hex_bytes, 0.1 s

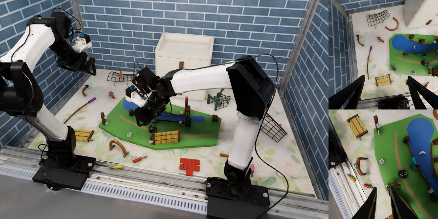R -82 568 654, -40 87 29, 62 2 79, 28. L -320 436 809, 20 86 47, 93 -1 -37, 92. Camera 704, 0 62 79, 100 0 0

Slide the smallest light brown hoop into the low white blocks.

7D56F986C840801791B6B800800800800800800000
